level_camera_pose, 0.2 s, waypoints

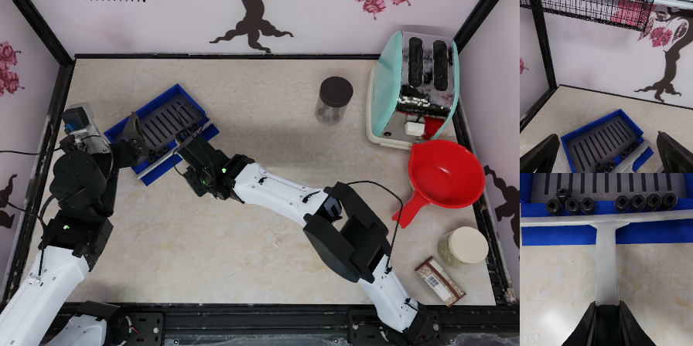R -145 823 361, -40 82 42, 75 3 66, 20. L -287 608 367, -10 18 98, 98 -14 12, 93. Camera 875, 0 92 40, 100 0 0
R464706340460582542575503566020 L428652342490518598598486512093

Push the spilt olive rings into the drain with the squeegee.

R462709344464584540576502565000
